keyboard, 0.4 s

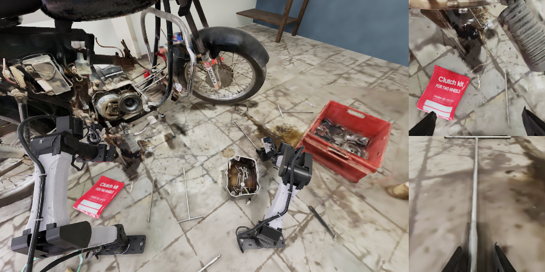R 357 859 620, -34 51 79, 92 0 40, 33. L -419 565 381, 1 89 45, 100 -2 2, 92. Camera 872, 0 76 65, 100 0 0

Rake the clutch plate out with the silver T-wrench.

R> f8 w1 i1 x1
